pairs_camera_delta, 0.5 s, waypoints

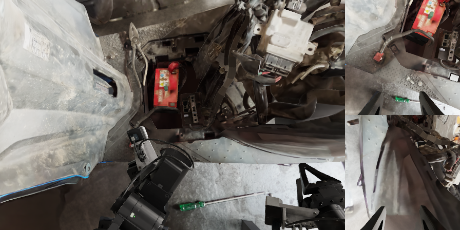R 284 134 529, -9 -59 80, -18 -78 -60, 49. L -50 105 630, -7 -32 95, 93 -37 -5, 51. Camera 774, -6 -16 -98

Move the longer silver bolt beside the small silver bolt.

R: position x=+0 y=+0 z=+0 rotation rx=+0.0 ry=-0.1 rz=-0.1 grip=-1 | L: position x=-30 y=+2 z=-18 rotation rx=-0.6 ry=+0.7 rz=+23.8 grip=+9
